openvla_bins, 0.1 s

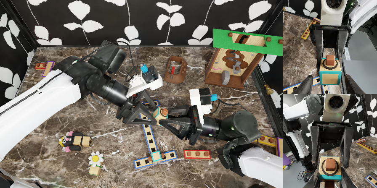R 63 65 503, -98 -21 -2, 11 -59 80, 31. L 29 55 502, 83 50 25, -10 57 -81, 55. Camera 712, -1 -53 -85

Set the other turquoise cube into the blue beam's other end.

128 128 128 128 128 128 0 129 129 128 128 128 128 154
